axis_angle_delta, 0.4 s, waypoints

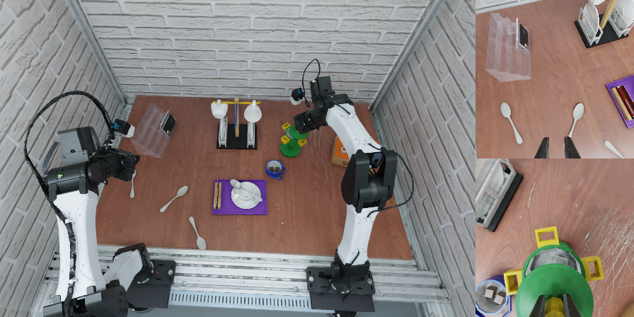R 488 -195 164, 39 23 -89, 49 -87 -1, 17. L 250 312 289, 68 -20 -70, -29 -96 -1, 14. Camera -150 -5 932, 54 3 -84, 4 -100 -1

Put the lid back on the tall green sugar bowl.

right position: 1.0 0.5 0.7; rotation: 0.20 -0.96 0.17 2.6; gripper: 1.1
left position: 0.0 0.0 0.0; rotation: 0.48 -0.58 -0.66 0.1; gripper: 1.4
